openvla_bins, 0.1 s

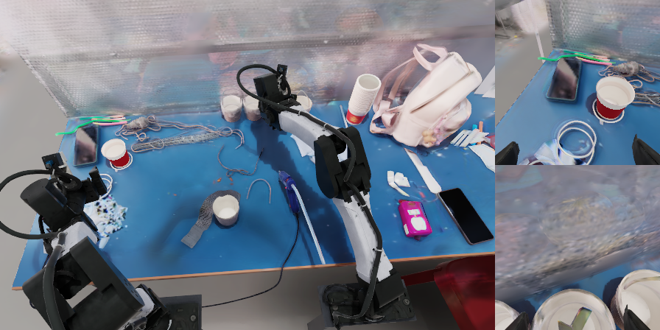R 107 -225 1012, 23 -41 88, 97 21 -16, 71. L -444 29 791, -30 -54 79, 94 -29 16, 88. Camera 828, -1 -54 -84

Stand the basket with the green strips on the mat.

128 128 127 128 128 128 183 128 128 128 128 128 128 243
